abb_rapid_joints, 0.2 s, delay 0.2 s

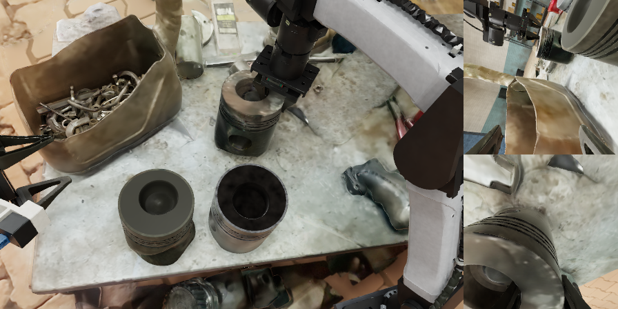R joints 18 128 123 -88 0 63, 398 -182 140, -4 -2 -100, -70 -71 4, 40. L joints 7 94 32 37 74 93, 333 196 156, 37 -92 -12, -38 -3 -93, 79. Camera 62 63 634, 43 -24 -87, -26 -96 14
T_ROB_R: MoveAbsJ [18.4,127.7,122.9,-87.8,0.4,63.0], vmax, fine, tool0;
T_ROB_R: g_MoveTo 40.0;
T_ROB_L: MoveAbsJ [7.4,94.0,31.9,36.7,73.9,93.3], vmax, fine, tool0;
T_ROB_L: g_MoveTo 79.1;

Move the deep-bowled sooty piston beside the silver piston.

T_ROB_R: MoveAbsJ [14.9,115.0,115.0,-87.4,-2.0,35.1], vmax, fine, tool0;
T_ROB_R: g_MoveTo 0.0;
T_ROB_L: g_MoveTo 79.8;
